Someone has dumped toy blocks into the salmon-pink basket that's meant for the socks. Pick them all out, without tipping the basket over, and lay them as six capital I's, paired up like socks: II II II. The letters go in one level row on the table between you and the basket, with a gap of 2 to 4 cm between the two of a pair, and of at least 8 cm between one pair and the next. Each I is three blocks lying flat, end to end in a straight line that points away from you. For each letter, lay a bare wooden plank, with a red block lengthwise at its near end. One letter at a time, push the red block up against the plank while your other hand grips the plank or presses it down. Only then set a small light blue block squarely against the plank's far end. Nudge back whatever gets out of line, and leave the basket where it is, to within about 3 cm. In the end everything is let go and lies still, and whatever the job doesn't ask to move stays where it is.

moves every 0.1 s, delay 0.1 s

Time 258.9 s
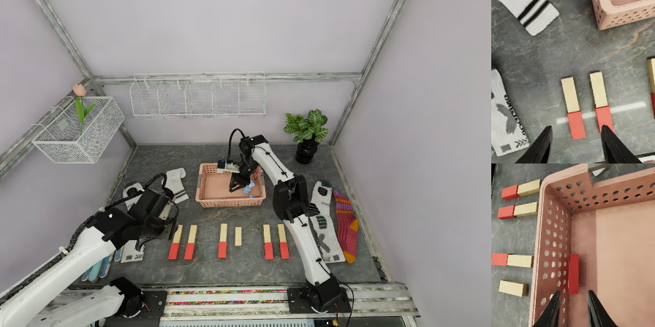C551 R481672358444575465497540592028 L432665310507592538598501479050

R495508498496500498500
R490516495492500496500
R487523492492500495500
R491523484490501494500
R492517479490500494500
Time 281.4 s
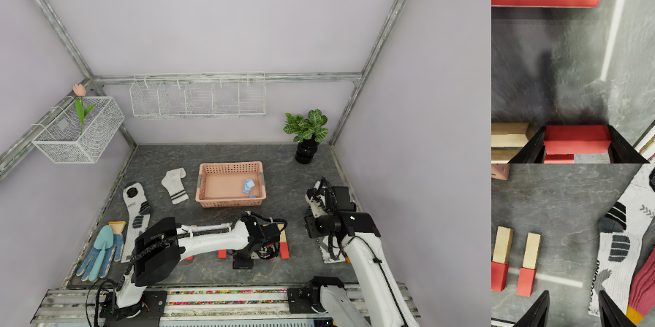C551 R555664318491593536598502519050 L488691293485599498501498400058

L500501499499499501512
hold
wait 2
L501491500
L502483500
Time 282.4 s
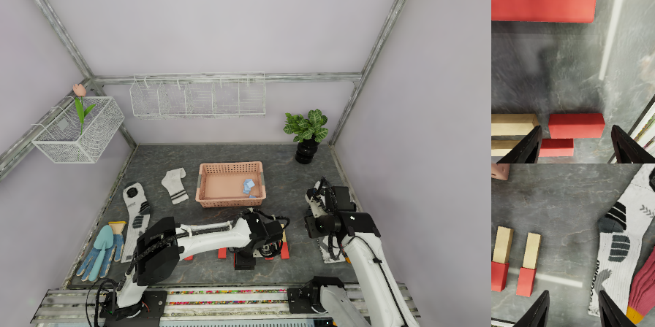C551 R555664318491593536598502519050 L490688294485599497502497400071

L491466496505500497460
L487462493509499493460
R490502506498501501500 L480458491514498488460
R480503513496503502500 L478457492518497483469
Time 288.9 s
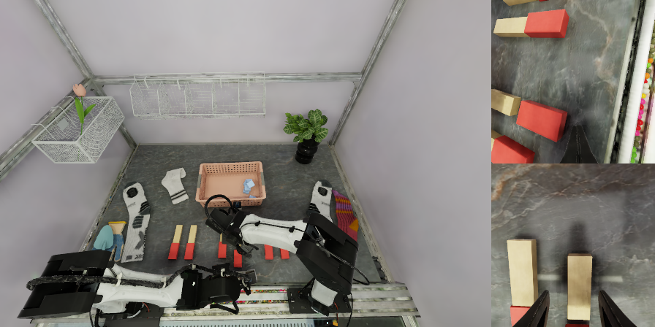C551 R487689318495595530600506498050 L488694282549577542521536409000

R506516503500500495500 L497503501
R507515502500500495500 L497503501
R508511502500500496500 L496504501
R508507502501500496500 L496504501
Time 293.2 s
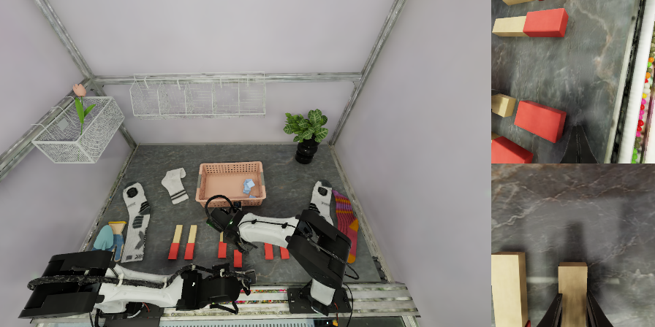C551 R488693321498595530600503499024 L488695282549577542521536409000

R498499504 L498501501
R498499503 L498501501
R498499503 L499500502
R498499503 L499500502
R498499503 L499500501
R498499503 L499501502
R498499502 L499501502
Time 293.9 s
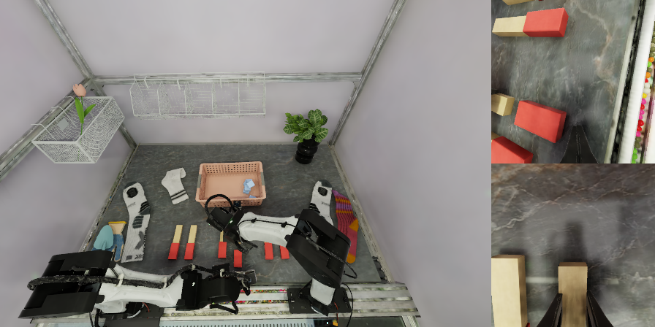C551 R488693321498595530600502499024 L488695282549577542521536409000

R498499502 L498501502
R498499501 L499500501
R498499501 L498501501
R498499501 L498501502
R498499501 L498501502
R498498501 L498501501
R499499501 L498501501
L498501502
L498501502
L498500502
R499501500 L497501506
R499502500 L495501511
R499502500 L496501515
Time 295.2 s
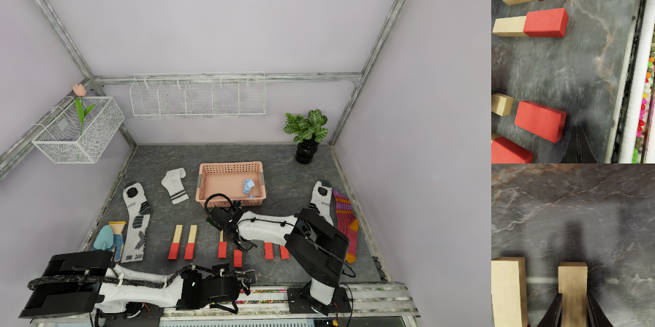C551 R488693322498595530600502499024 L488695282549577542521536409000

R500502500 L497500516
R500502500 L500499515
R500502500 L501499514
R500502500 L501499509
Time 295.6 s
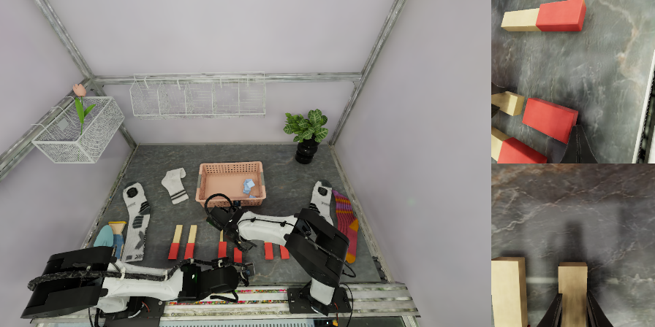C551 R488693322499595530600502499024 L487695287548577543522537410000

R500502500 L501500508
R500502500 L501500507
R500502500 L501500509
R500502500 L501500507
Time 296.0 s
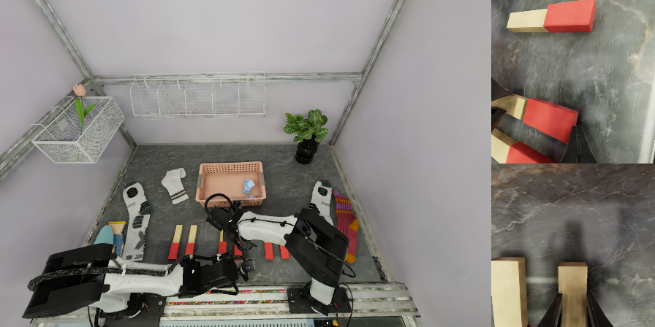C551 R488693322499595530600502499024 L486695290548577543522537410000

R500502500 L501500507
R500502500 L502499508
R500502500 L502499509
R500502499 L502499508
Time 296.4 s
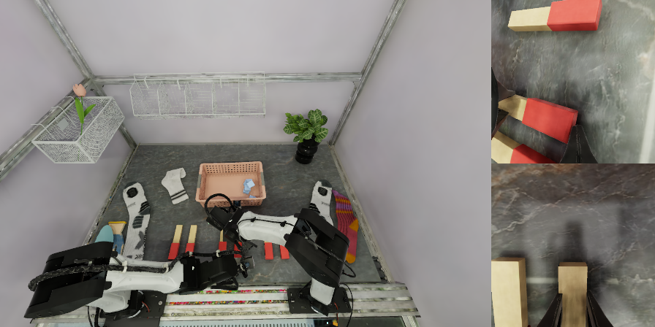C551 R488693322498595530600502499024 L486696292548577542521536409000

R500502499 L502498507
R501502498 L502497506
R501502497 L502497506
R501502497 L502497506
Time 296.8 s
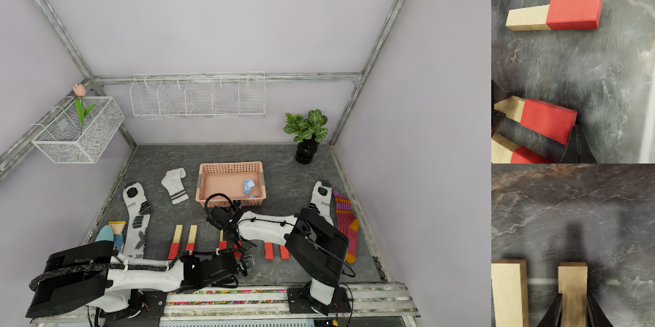C551 R488693322498595531600502499024 L486696292548578541520536409000

R501502497 L502497506
R501502497 L502497506
R501503497 L502497505
R501503497 L502497505
R501503496 L502497503
R501503495 L502497503
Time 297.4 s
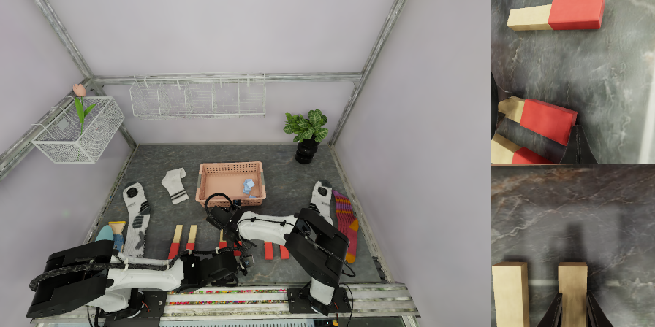C551 R488693323498595532600502499024 L486696293549577541520535409000

R501503495 L502497503
R501503495 L502497503
R501503495 L502497503
R501503495 L502497503
R501503495 L502497503
R501503495 L502497503
R502503496 L502497503
R502503496 L502497503
R502501496 L502498498
R502499496 L502498493
R502499497 L502496490
R502499497 L502494487
R501499497 L501494489
R501499497 L501495490
R501499497498500500521 L499490489
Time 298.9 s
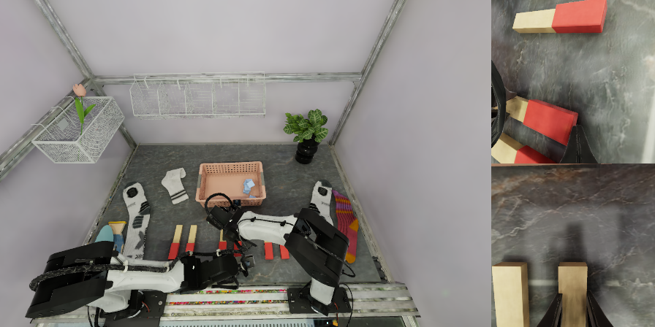C551 R488693323498595532600502499024 L487695293548576544522538410000

R501499497498500500521 L498482488
R501499497498499500518 L492475488498500500500
R501496498 L486472488
R501490497 L471478489497499503540
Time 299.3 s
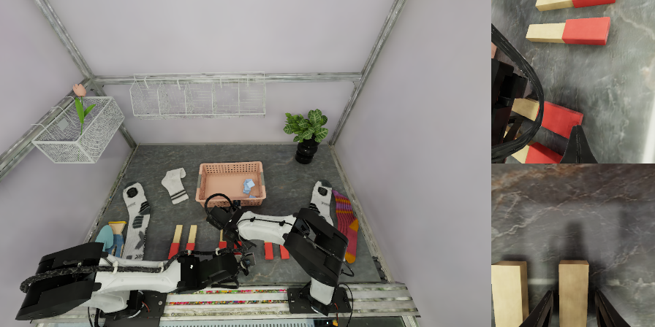C551 R488694323498595531600503499043 L487689293550574545524538411000

R500484497 L459486491496497504540
R500481496 L456494492495497505536
R500476497 L449505493494495507511
R498471499 L444512495493494508505
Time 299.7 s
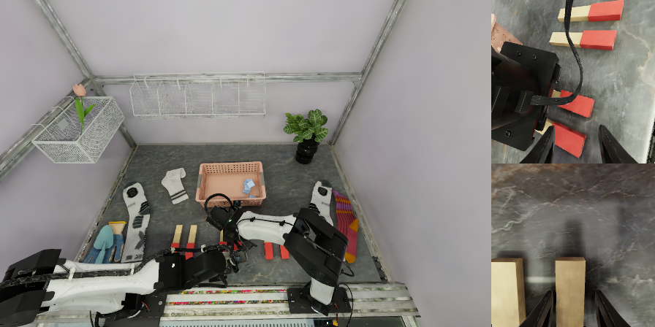C551 R489694322500596529600501499043 L481679293551571547529538412047

R496466501502501503500 L441515495493493508500
R495461501503500504500 L442513498491490506500
R494456501504500505500 L445511501488486505500
R494459501504500505500 L458513498488489505500
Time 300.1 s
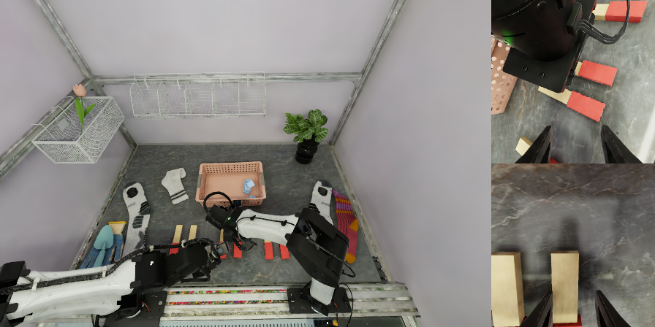C551 R490691321502596527600498499043 L468678296546573551536537415050

R492455509503498503509 L462514497486488505500
R491451516502496501509 L464512496484486504500
R491448527501493500505 L466508498484484502500
R495453533500490497500 L472501498485485500500
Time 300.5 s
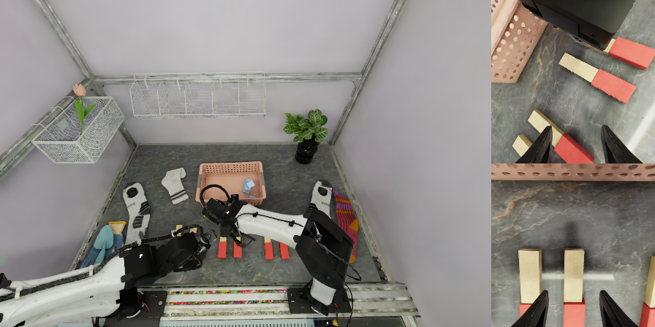C551 R486680323499596528600501501052 L456678301534578553553531421050

R502464532498489494500 L479499496487488498500
R506470532496487492500 L480499495487488498500
R507471532496485492500 L481499494487488498500
R508470534496485493500 L482498494487488498500
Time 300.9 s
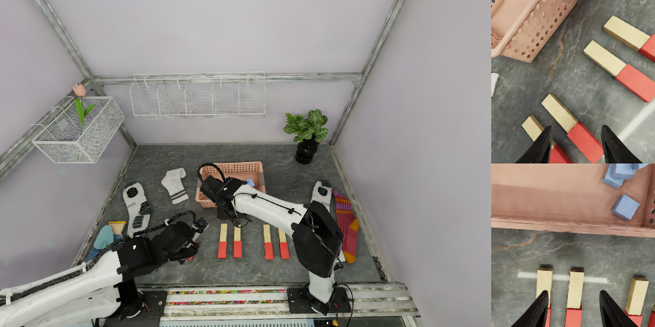C551 R484672335500596527600497509052 L449676305526581553567524430050

R512475535496484493500 L483497494487488498500
R515479536495483493500 L483499493487487498500
R517484535495483493500 L483500492487487498500
R519489535495482494500 L483500492486487498500
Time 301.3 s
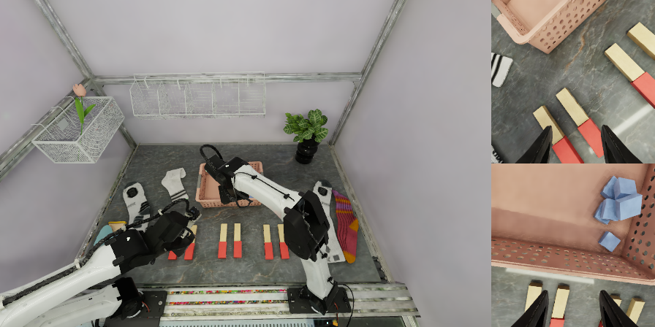C551 R487668349503597523597492521052 L445672308521583552578518440050

R521492533495482494500 L482499492486487497500
R520493530496483495500 L484498492487487497500
R521495530496483496500 L483497491487486496500
R520497527496484497500 L484497490486486496500
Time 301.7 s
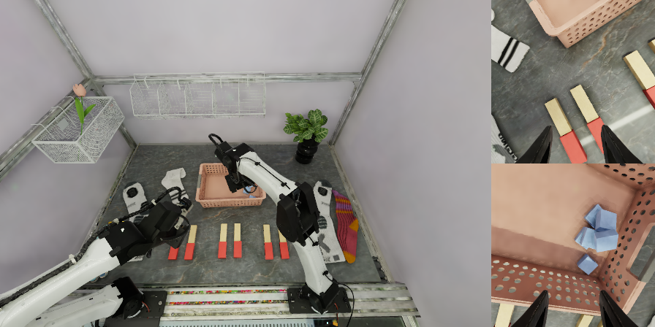C551 R493669361506598518593488534052 L441669311515585550587512453050

R516496522497486498500 L486498489487488496500
R514495518498488499500 L488499488488490496500
R512494513499489499500 L490500486488491497500
R510492512500490500500 L491500486489492497500
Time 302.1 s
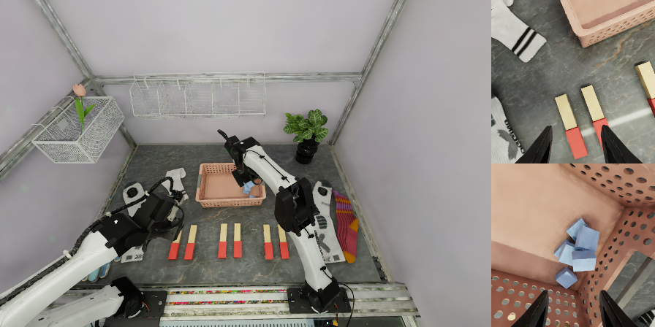C551 R499673369507599514589487544052 L436665314511587548594507466050

R506491510500492501500 L495501486490494497500
R504489507501495501500 L494502485490495497500
R501488504501497501500 L494503484490495497500
R500487501501497501500 L494502485490494497500
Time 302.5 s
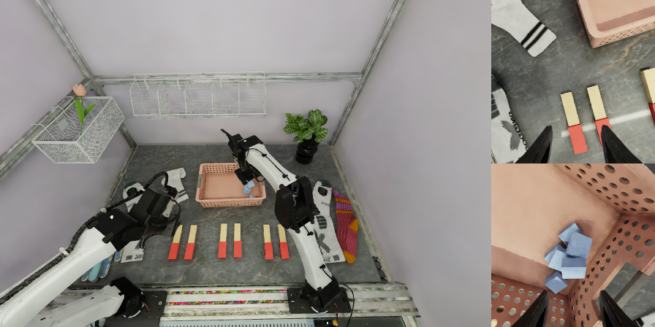C551 R501674371507599513586487550052 L434663315509588546597504474050

R499486501 L498504484491497497500
R500487500 L500507483491499498500
R500487501 L500511481491500499500
R500487501 L500513480490501500500
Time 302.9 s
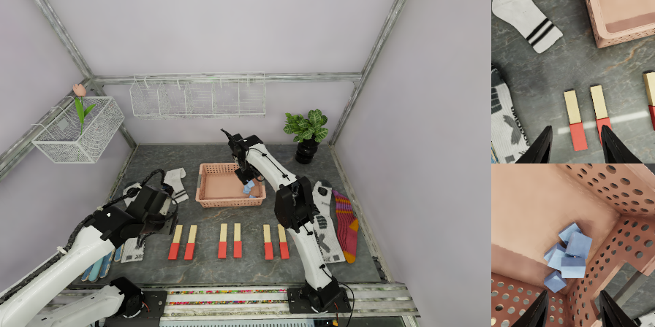C551 R501674371507599513585487551052 L433662315508589545598502479050

R500487501 L500513481491501500500
R500487501 L500512481491501500500
R500487501 L501511481491501499500
R500488501 L501511481492501499500
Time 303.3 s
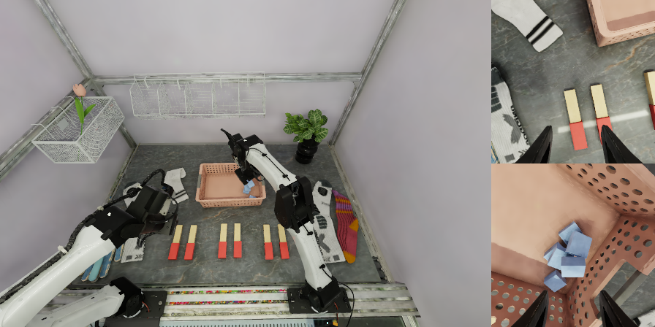C551 R501674371507599513585487551052 L433663314507589544598502479050

R500489501 L501511482492501499500
R500490501 L500511482492501500500
R500489501 L500511482492501500500
R500490501 L500511482492501500500
R500490501 L500511482492501500500
R500490501 L501511482492501500500
R500490501 L501510483493501500500
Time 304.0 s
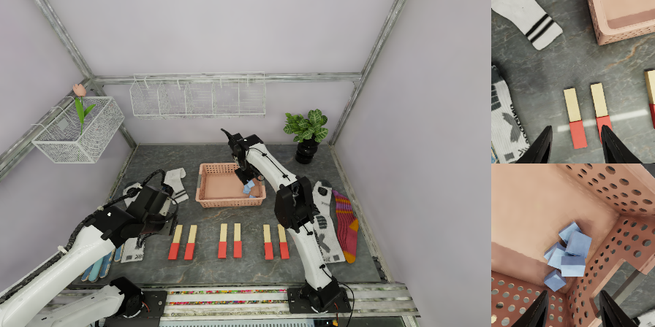C551 R501674371507599513585487552052 L432663314507590543598502479050

R500490501 L500508487494501500500
R500490501 L501506490496501499500
R500490501 L501505491496501499500
R500490501 L502504492497502499500
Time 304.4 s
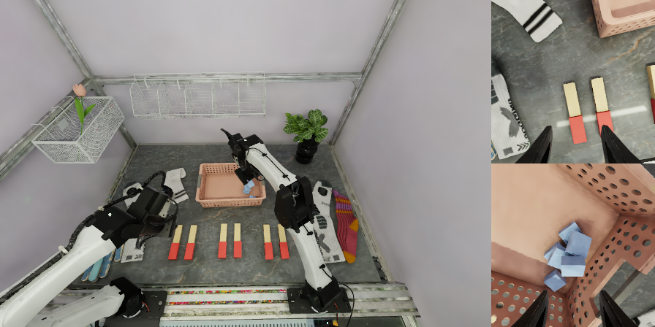C551 R501674371507599513585487552052 L432664312507591540598501480050

R500490501 L502504492497502500500
R500490501 L502504492497502500500
R500490501 L501504492497502500500
R500490501 L501504493
R500490501 L501504493
R500491501 L501504493
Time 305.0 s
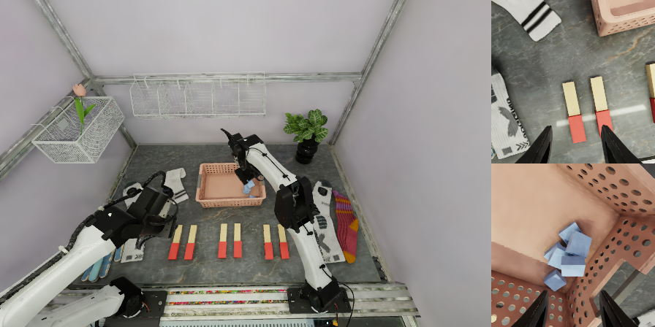C551 R501673371507599513585487552052 L432664312507592540598501480050

R500492501 L501504493
R500493501 L502503493
R500493501 L501504493
R500494501 L501504493
